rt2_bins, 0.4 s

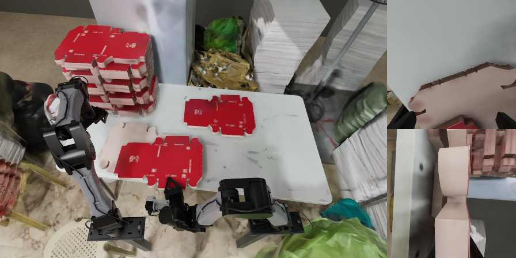R 160 107 60, 93 30 -21, 21 4 98, 22. L 391 433 124, 2 3 -100, 84 -54 0, 88. Camera -155 31 907, 56 -3 -83, -3 -100 1

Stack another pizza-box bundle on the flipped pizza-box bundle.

0 137 121 181 122 138 127 255 128 128 128 128 128 128 14
